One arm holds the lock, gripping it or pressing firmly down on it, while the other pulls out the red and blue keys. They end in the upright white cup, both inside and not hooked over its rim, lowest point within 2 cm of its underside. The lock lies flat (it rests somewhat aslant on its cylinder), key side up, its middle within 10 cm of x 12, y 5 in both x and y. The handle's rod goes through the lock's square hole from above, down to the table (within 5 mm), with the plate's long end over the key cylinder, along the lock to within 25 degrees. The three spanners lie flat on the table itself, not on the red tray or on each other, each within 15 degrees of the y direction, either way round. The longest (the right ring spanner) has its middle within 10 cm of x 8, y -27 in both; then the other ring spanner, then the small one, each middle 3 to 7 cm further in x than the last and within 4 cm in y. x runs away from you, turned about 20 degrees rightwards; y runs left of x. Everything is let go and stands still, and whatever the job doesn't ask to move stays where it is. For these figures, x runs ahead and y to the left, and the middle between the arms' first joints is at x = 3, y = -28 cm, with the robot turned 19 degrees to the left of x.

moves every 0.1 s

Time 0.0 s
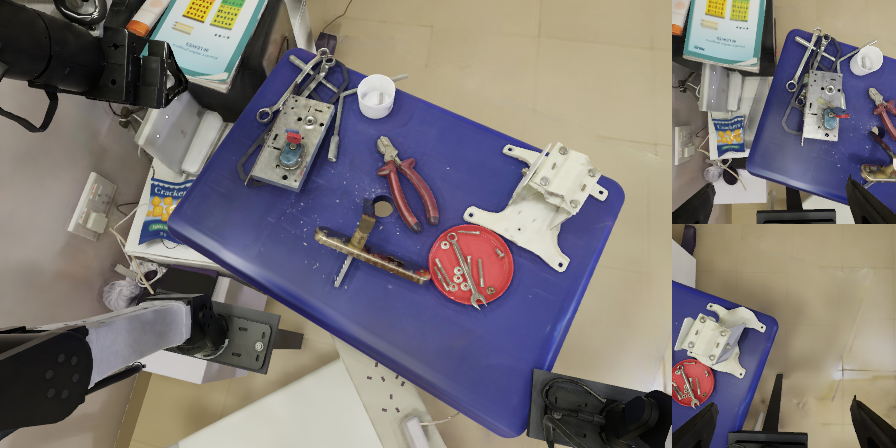C571 R605593292507589544598502480092 L434592326510589545598500478092

R489503498501498500460 L506509499499501500463
R478507495501496501460 L512519499498502501463
R466510492502494501476 L518528498498502501483
R461509490504495501493 L521529496499502501500
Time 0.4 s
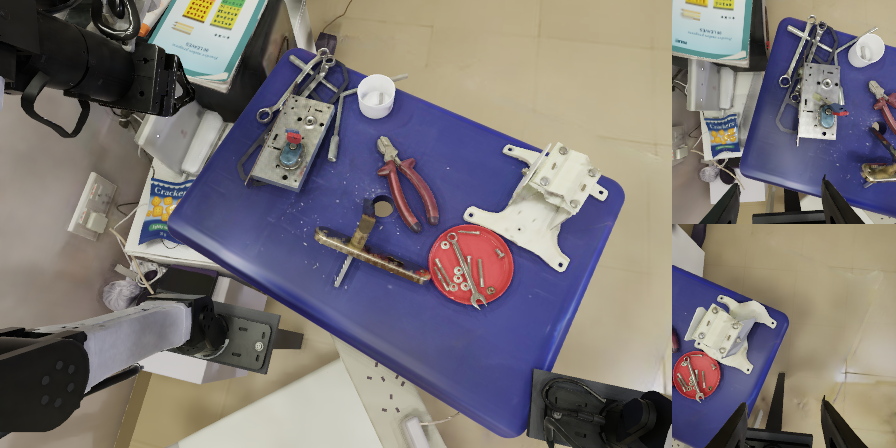C571 R598596291503589545599503486049 L438598326511590541597500475056

R463508489504496501500 L520527495500501501500
R465509489503498501500 L519527495500500501500
R465511490503498501500 L519529496499500501500
R465513490502498501500 L520530496499500501500
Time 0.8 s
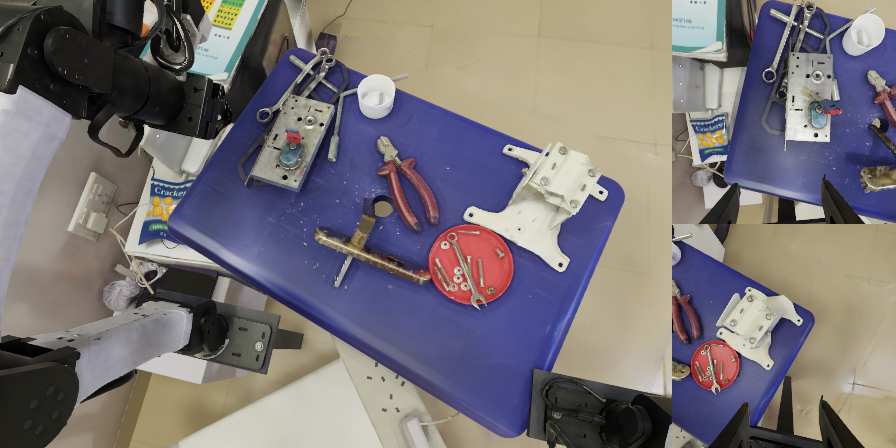C571 R582599288496587548600505499046 L447611325512592538596500471056

R465513489502499501500 L520531496499500501500
R465512490503500501500 L520531496499500501500
R467512491503500501500 L520530496499500501500
R468512491503501501500 L520531497499501501500
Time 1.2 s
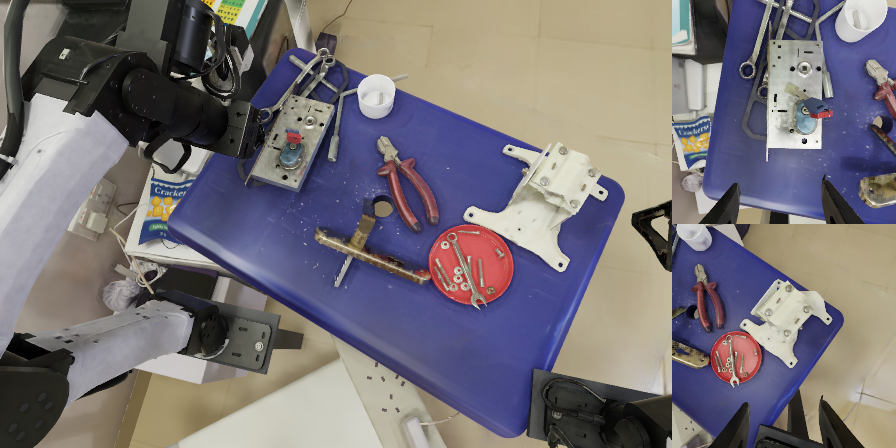C571 R568604284490586550599506508046 L454622324512593535595500468056

R468512491503501501500 L519534498498501501500
R469512491503501501500 L518536499497501502500
R470511492504502501500 L516539502497500502500
R472510494504502501500 L513538504
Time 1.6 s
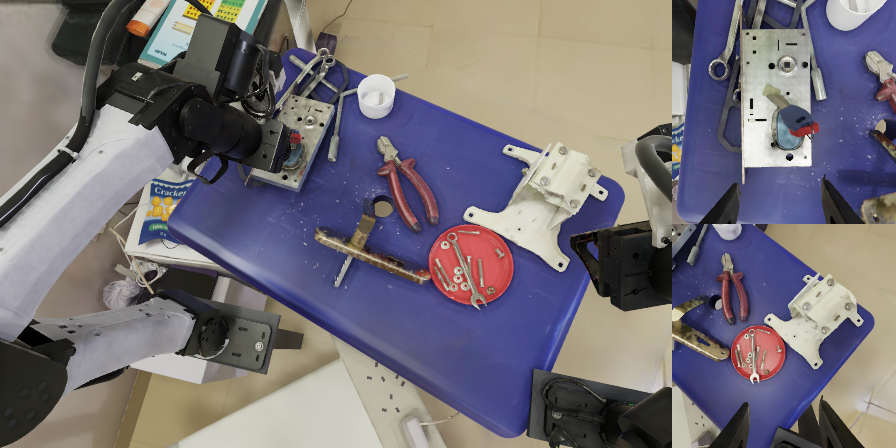C571 R554608280485585550598507517046 L461634324512594533594500465056

R479508496504503500500 L508531504
R484507498503504500500 L505527504
R486507499503503500500 L503523506
R487507499502503500500 L502521505
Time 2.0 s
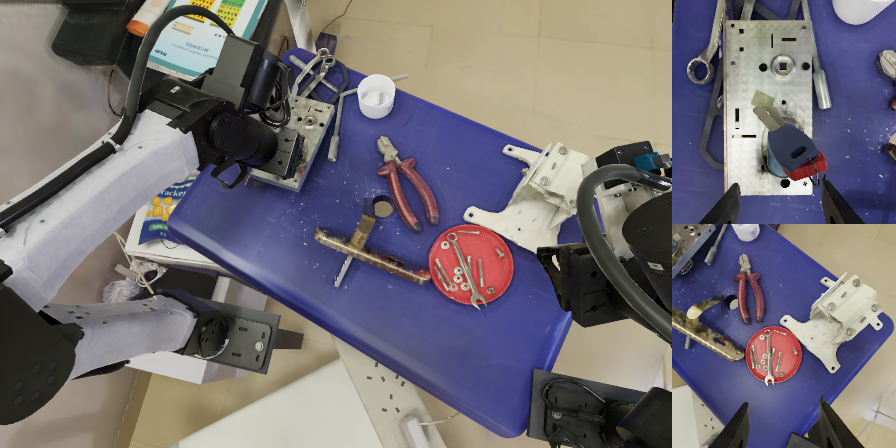C571 R547609278483583553598508519046 L463643326512594533594500466056

R494505500502503499500 L501514502
R495505501502503499500 L501512502
R494505501502502499500 L501511503
R493504501 L501512503
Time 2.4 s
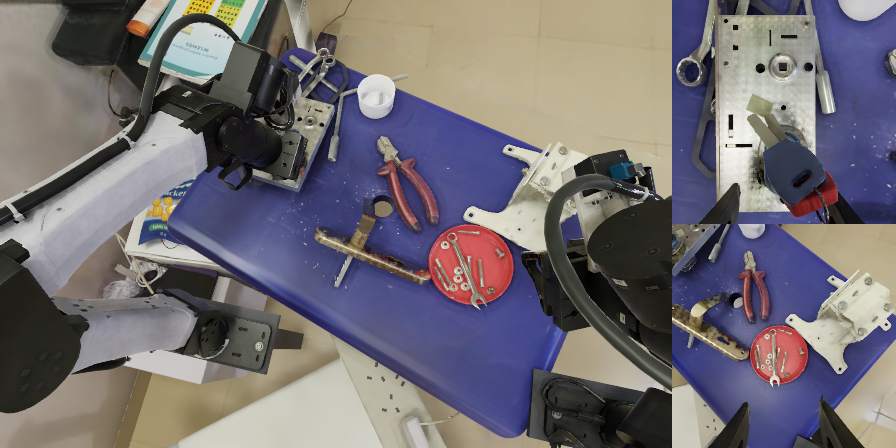C571 R544611277483583552598508520046 L463646327511594533594500466056

R494504501 L501512502
R495504501502502500500 L501511503
R495504501 L501511502
R495504500 L500511502
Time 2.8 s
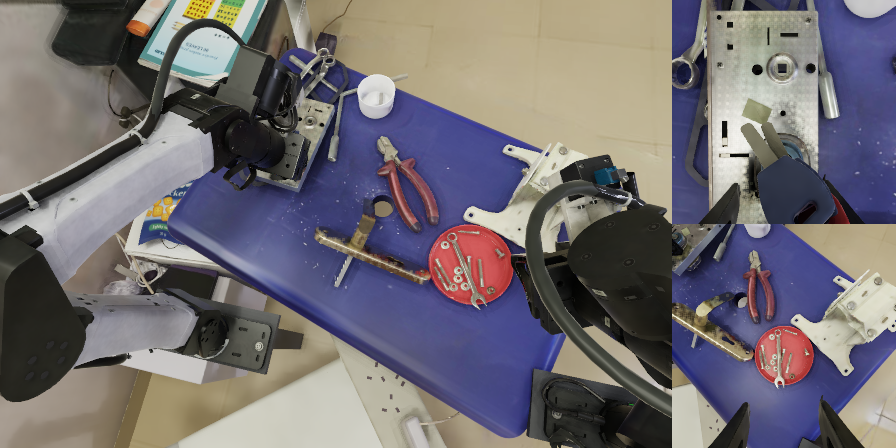C571 R541612277482583553597508521046 L464649328511594533594500466056

R497503501 L500508501
R500502502 L500506501
R501502503 L500504501
R501502502 L500503501
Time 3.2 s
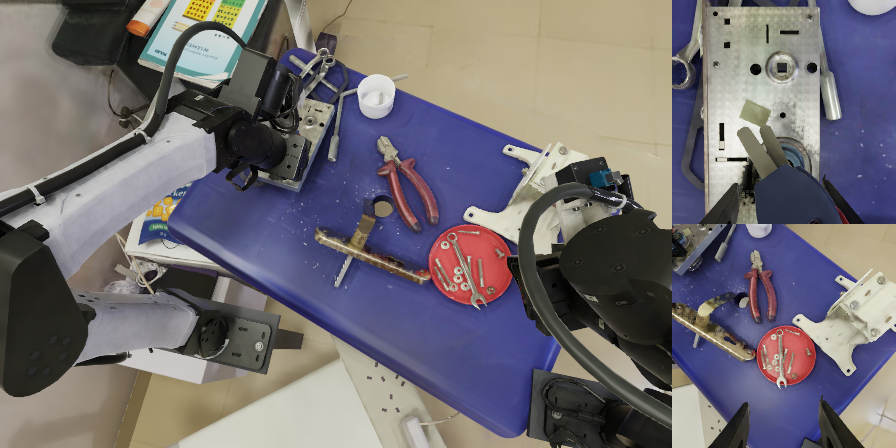C571 R540612277482583553597508521046 L464650328511594532594500466056

R501502502 L499503500
R501502502 L499503500
R501501502 L499503500
hold
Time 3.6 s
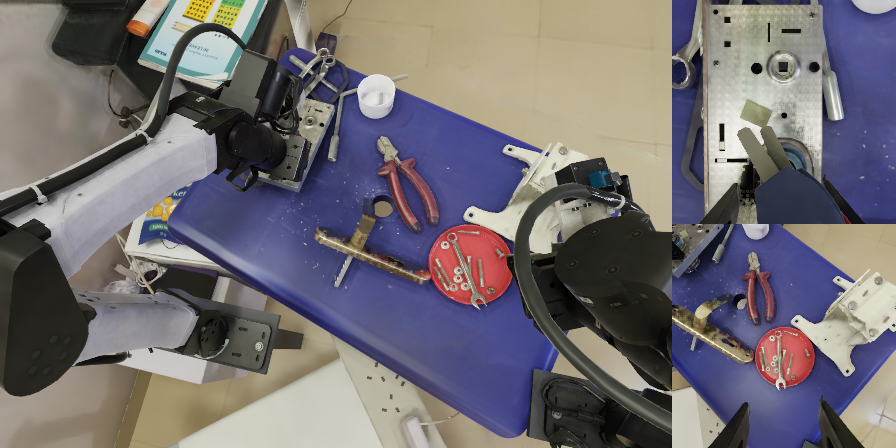C571 R540613277483583554598508519046 L464651328511594532594501466056

hold
hold
hold
hold
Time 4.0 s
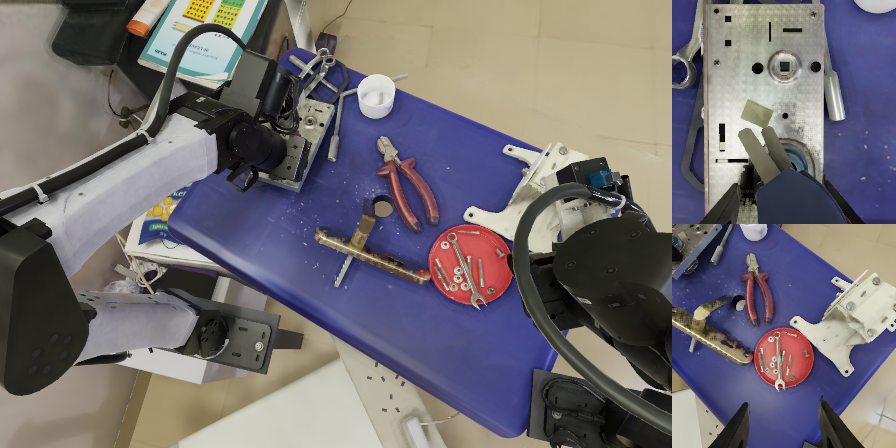C571 R541613277484582554598507519046 L463651328510594533594501466056

L501500500500501500460
L501500500500501500460
L501500500500501500466
L500500500500500500474
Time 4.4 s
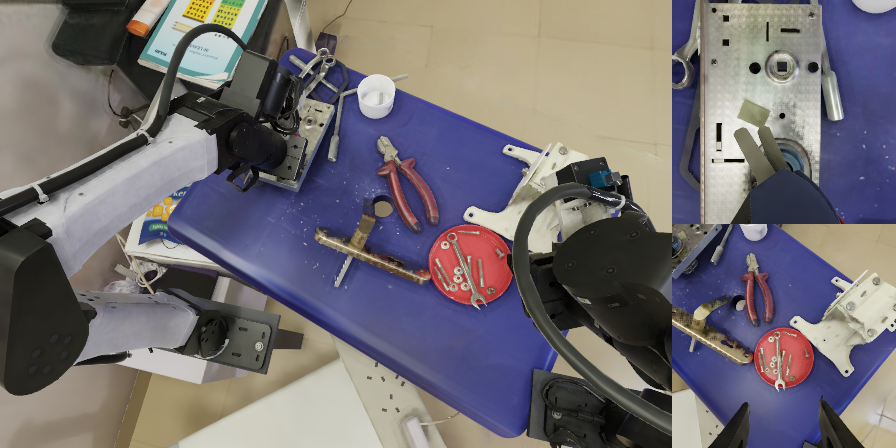C571 R541613277484582554598507519046 L464651328511594532594501466027

L500500500500500500474
L500500500500500500474
L500491500
L500483500
L500469501
L502455504
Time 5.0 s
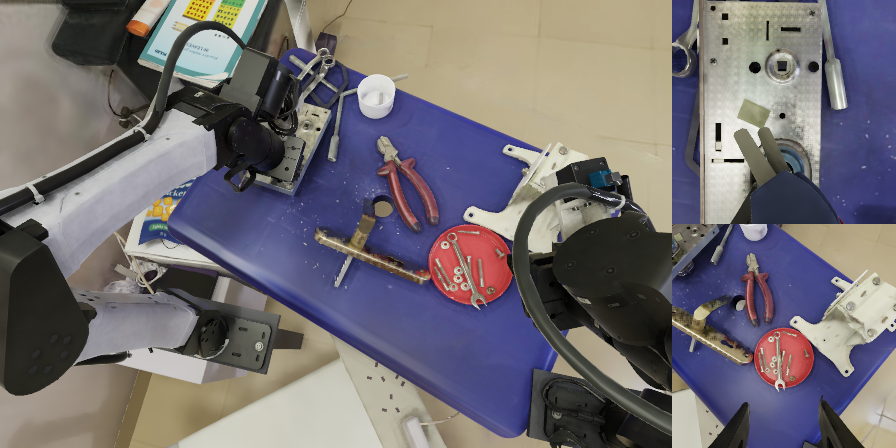C571 R541613277484582554598507519046 L462649325507596527594502466027

L505458509504500497490
L508463515508500495490
L510467518510500494490
L509469516510500494490
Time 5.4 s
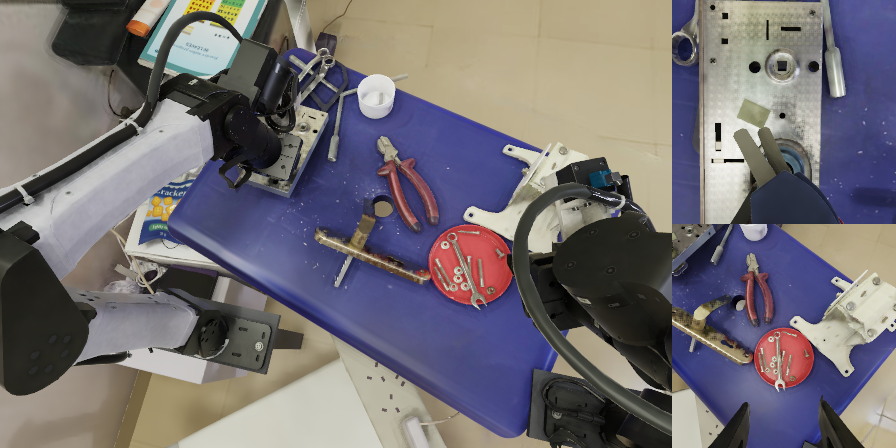C571 R541613277484582554598507519046 L461647324506597524594503466027

L509470515509500494490
L509470515509500494490
L508472514509500495490
L505479510507500496490
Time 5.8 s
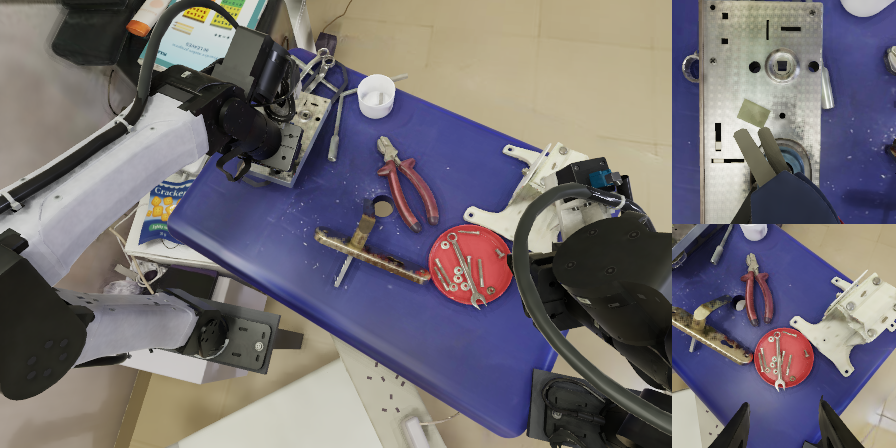C571 R541613277484582554598507519046 L463642327509595529594501466027

L502488505504500498490
L501496502
hold
hold
R490503497501497500500 L498501489500493498490
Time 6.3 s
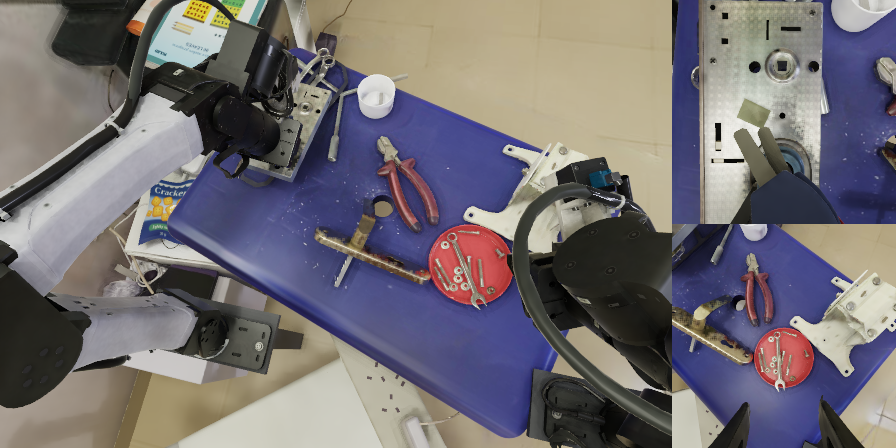C571 R540613277483582554598507519046 L464640328511594532594501466027

R479507495501495500500 L496502478499487496490
R470512493502495500500 L494505468498482496490
R467514493502496500500 L491512464496480497490
R470512494502498500500 L488518466494480499490
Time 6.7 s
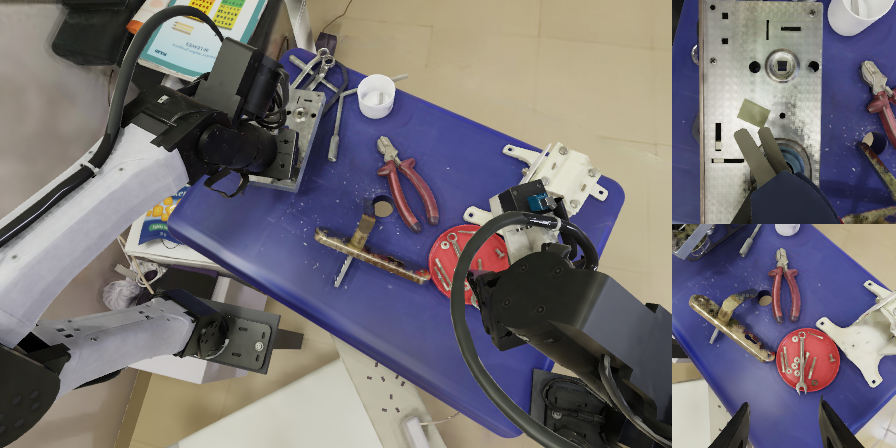C571 R530616274477581553595508529046 L465637322514593535597494477027

R470511494503498500500 L487519468494479499490
R469511495504498501500 L486518469495479500490
R469512494503498500500 L486516469496480500490
R469513495503498500500 L486517469496479500490
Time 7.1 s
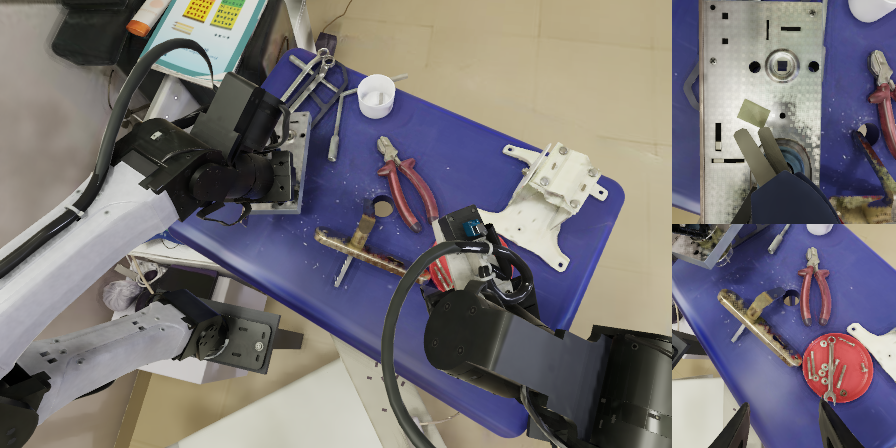C571 R515620271472580553593509537046 L463638311513593534599487497027

R466513495504497500500 L485517470496479500490
R467511495504497501500 L484518471496479501490
R467511495504497500500 L483519468496476501490
R468509495504497500500 L483519466496475501490
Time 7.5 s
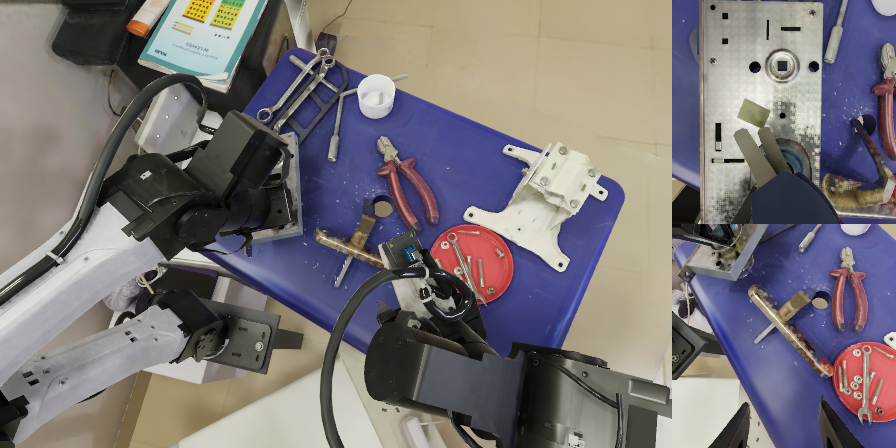C571 R503626267468578553590508544046 L463639301512593534597482515027

R475505498503498501500 L483518473496478502490
R478499500503499502500 L482518477497477503490
R479494501503499503500 L482519480497478504490
R479494501504499503500 L481520479497479504490
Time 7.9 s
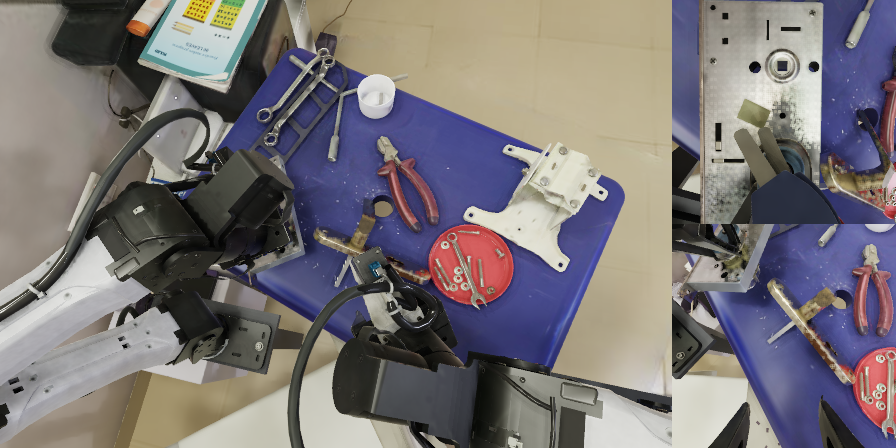C571 R496630265466578552588507547046 L462640293512594532592477533027

R485492502503500503500 L482518487498484505490
R487491503503500502500 L483521493499488507490
R486490503503500503500 L484524496500492509490
R485491503503500503500 L484527496500494510490
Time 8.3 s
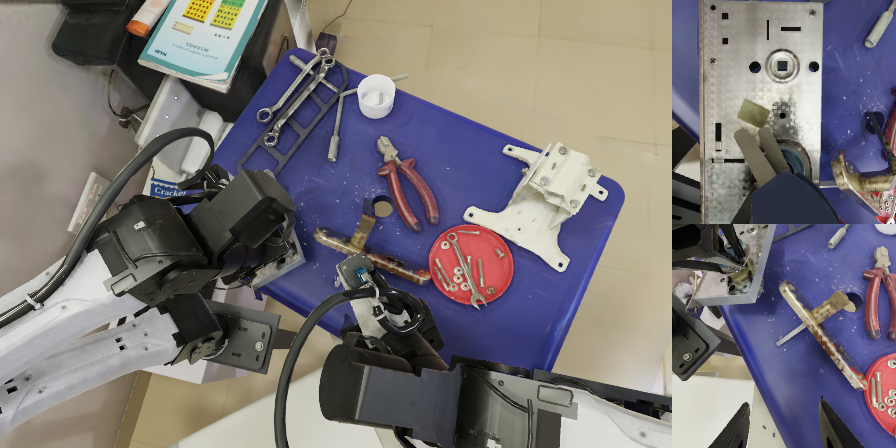C571 R493631265465578552587507549046 L461642289511594531587476542027

R487492503503500502500 L485525497500496509490
R488492503503500502500 L485523500501497509490
R487491503503499502500 L485523500501497509490
R487491503503499502500 L485523501501498509490
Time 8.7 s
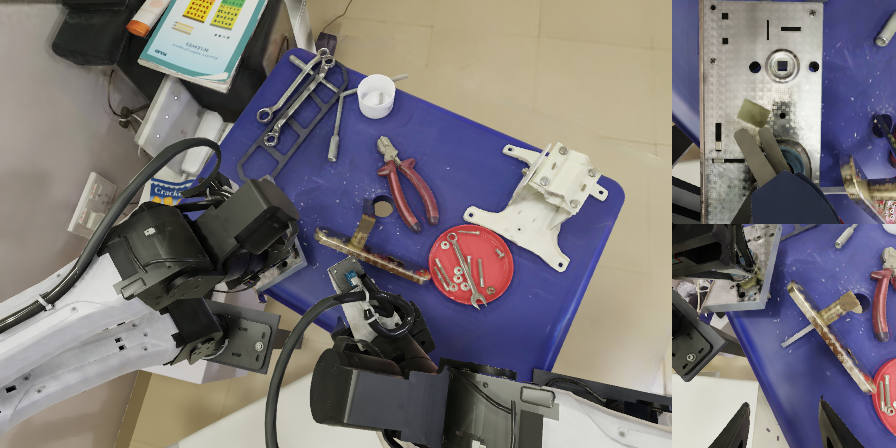C571 R491632264464577552587507549046 L461645289511594531586475545027

R489491503503500502500 L485521500501499510490
R492490503503500502500 L485519500500499510490
R493490504503500502500 L485517501501499510490
R494489505503501502500 L485516501501499510490
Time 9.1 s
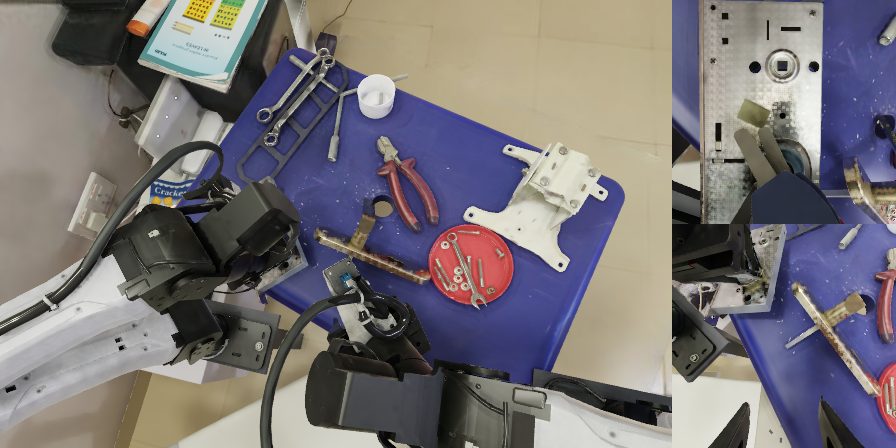C571 R490632264464577552586507550046 L461646289511594532586475545027

R494489505503501502500 L485516500500499510490
R494490505503501502500 L485516500500499510490
R496492504 L485516500500499510490
R498496502 L487513501500499509490
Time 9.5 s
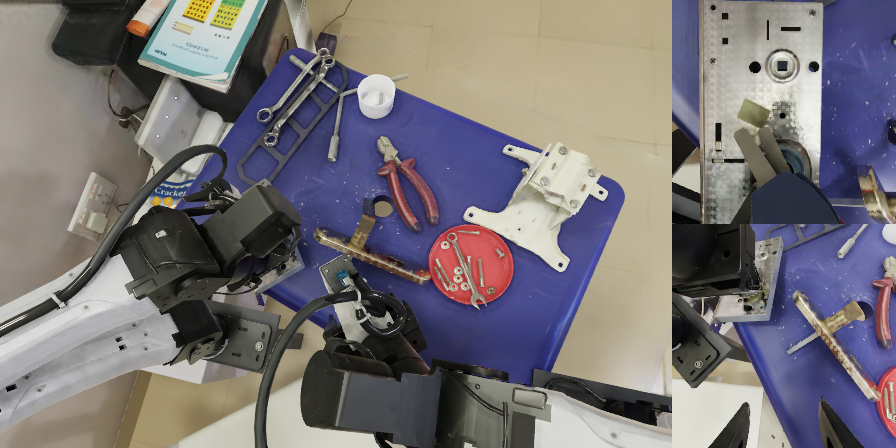C571 R488630265463576554587508549046 L459649289506595531587479545027

R499498501 L491507501501499506490
L495503501501500503490
L498501501
hold
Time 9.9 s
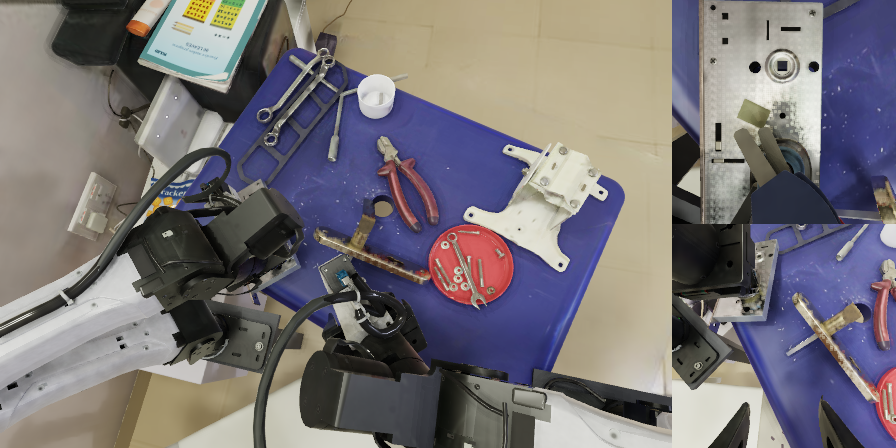C571 R488630265463575554587507549046 L457650289503595532587482545027

hold
hold
L500500500500500500529
L500500500500500500529
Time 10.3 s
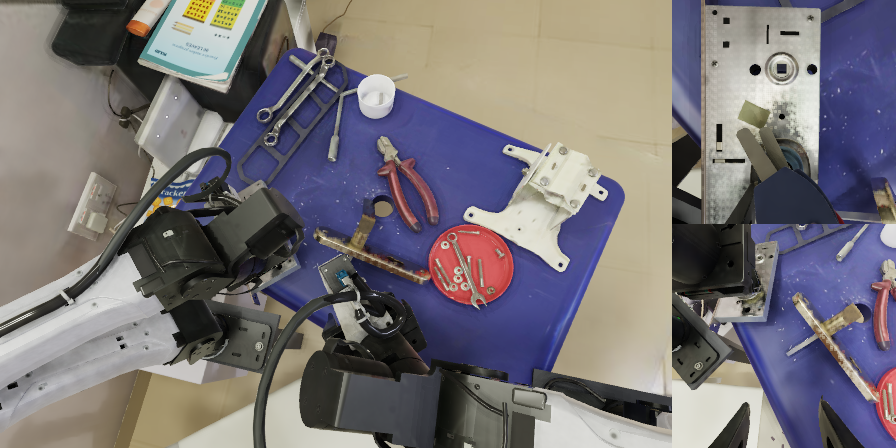C571 R488630265463575554587507549046 L457650289502594533587482545032

L500500499499500500522
L502501496497501499500
R500499500 L503501495497501498500
L503501495497501498500
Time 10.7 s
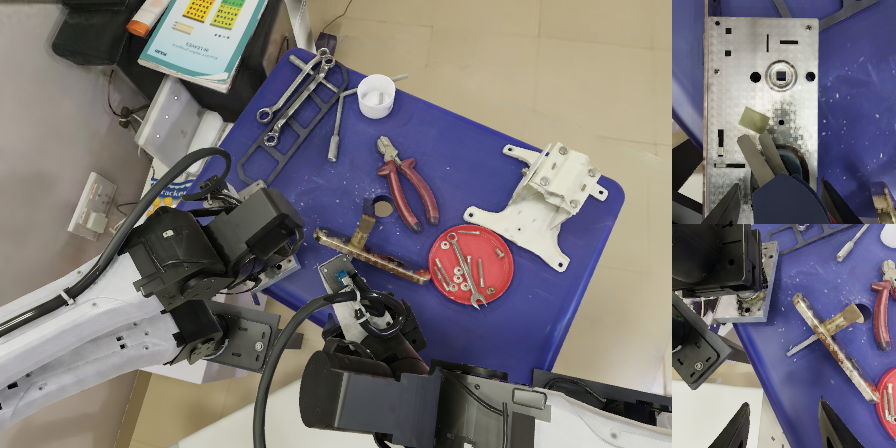C571 R488630265463575555587507549046 L457650290501594535587482545054

L502491492497500498500
L501481489
L502467488
L502460488500499497500
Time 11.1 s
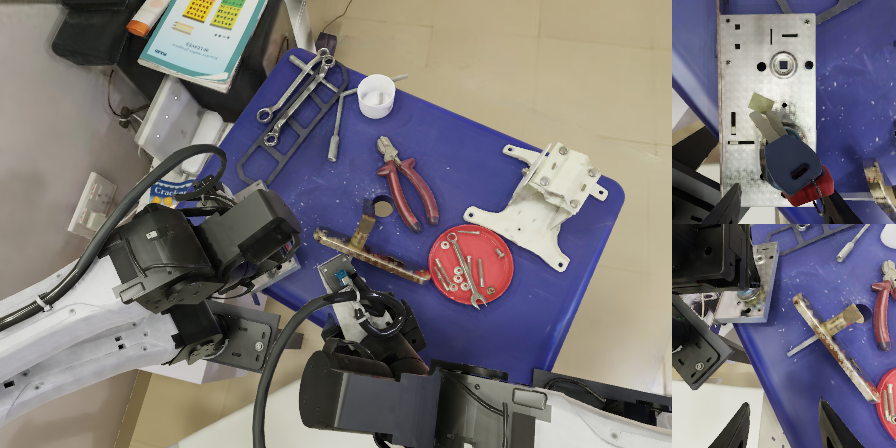C571 R488630265463575555587507549046 L456643286501595532589484543054

L502462490501497497500
L493470505499497496500
L483478520498497496500
L478483523496501498500
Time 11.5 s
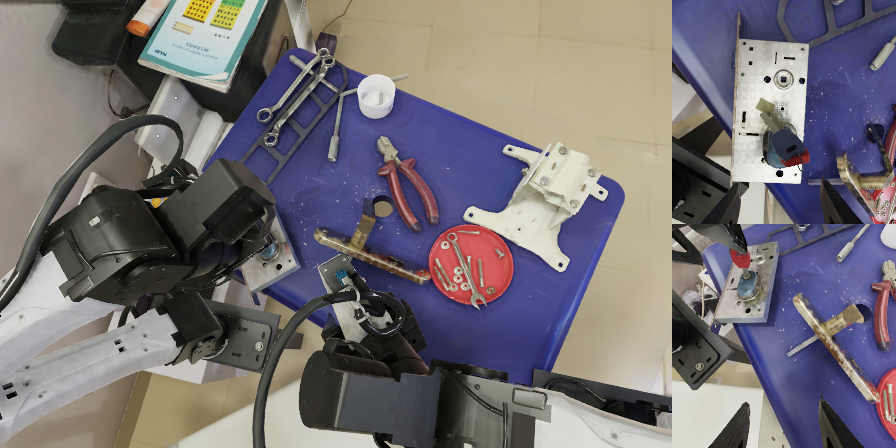C571 R488630265463575555587507549046 L453633290503595532584480550054

R494501504 L479490522494507499500
R488502509 L480496524493510499500
R484504513 L480499526493512498500
R478506519 L483504529493513497500
